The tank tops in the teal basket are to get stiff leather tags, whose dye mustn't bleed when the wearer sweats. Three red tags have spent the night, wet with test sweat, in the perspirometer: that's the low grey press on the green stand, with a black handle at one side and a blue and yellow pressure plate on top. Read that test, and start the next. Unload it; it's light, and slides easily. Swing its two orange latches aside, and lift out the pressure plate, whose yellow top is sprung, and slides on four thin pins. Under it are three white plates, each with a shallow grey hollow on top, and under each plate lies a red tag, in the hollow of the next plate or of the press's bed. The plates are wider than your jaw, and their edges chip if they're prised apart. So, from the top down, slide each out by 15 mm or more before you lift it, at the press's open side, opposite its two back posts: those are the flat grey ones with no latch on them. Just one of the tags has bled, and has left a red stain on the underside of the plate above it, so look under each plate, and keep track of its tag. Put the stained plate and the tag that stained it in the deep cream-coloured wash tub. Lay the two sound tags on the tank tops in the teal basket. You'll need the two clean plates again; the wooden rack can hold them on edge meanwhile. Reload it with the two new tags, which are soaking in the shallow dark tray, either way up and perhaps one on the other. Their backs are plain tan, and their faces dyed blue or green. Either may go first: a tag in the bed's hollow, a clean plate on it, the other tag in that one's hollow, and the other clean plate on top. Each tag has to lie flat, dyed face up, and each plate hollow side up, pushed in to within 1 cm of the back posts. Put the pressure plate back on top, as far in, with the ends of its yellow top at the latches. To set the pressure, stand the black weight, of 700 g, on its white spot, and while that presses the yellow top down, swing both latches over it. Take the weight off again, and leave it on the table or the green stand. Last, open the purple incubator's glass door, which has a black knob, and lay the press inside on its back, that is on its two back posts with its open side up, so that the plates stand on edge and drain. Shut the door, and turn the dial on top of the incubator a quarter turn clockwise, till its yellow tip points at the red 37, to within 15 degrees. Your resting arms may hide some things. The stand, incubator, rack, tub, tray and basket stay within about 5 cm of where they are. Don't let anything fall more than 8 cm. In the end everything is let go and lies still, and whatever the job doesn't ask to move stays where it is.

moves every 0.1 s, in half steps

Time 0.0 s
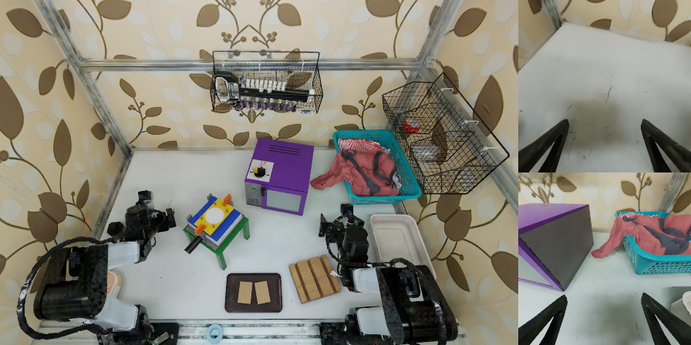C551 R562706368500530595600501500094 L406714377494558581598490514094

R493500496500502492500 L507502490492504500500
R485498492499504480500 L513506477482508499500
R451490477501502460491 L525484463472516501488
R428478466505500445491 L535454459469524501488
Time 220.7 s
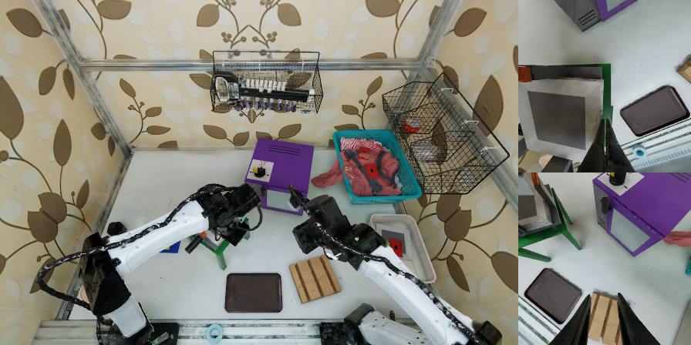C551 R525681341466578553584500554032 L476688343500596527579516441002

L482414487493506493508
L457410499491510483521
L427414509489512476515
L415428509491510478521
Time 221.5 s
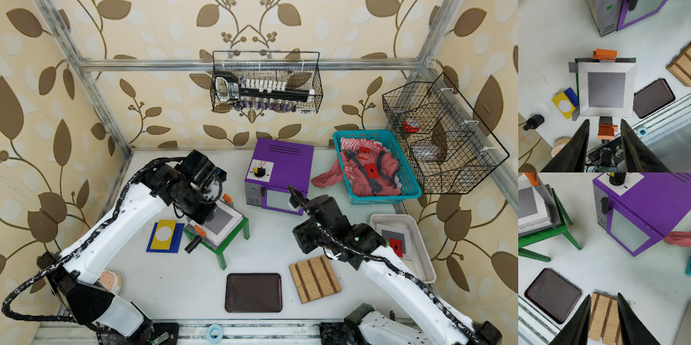C551 R525681341466578553584500554032 L459670348513596524581504442039

L500482497498504493500
L505482494500504494500
L507482495501504493500
L506484497501504493500
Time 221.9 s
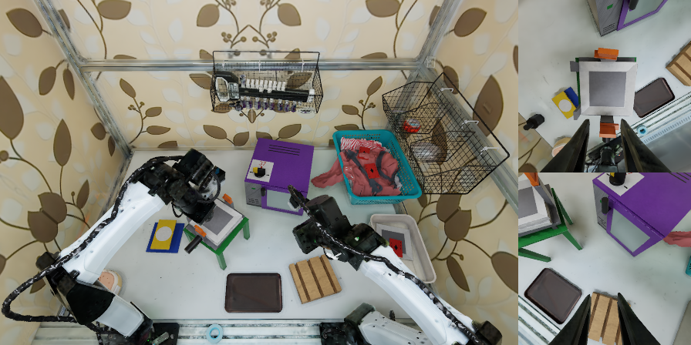C551 R525681341466578553584500554032 L459669348513596524581503442039

L506484497501504493500
L504486498500504494500
L504488498
L501496499
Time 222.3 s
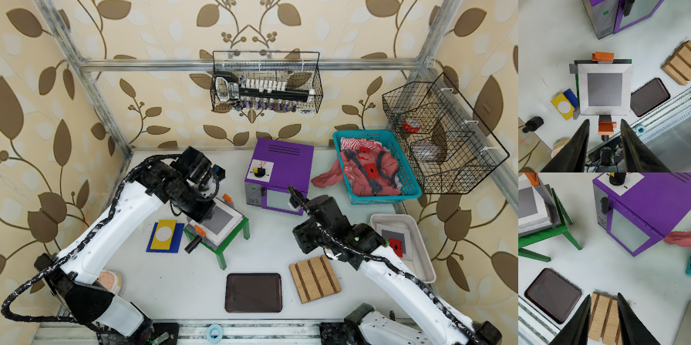C551 R525681341466578553584500554032 L460667348516596524580501440039

hold
hold
hold
hold
L488502508501494499500
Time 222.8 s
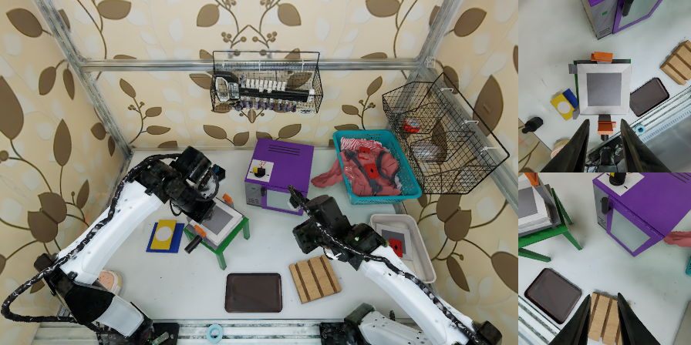C551 R525681341466578553584500554032 L460667348517596523580500440039

L478502515503490494500
L445502534505476488514
L420506549508468485514
L395512561509460484517
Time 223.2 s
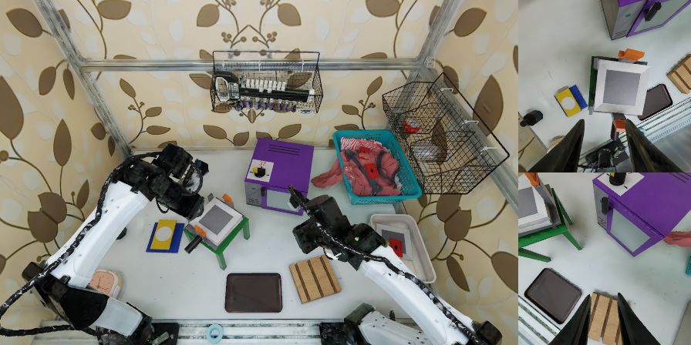C551 R525681341466578553584500554032 L448668352517595527588497453055

L388516566512458484511
L388536560514460488517
L390552552515464492512
L407580534514468499515
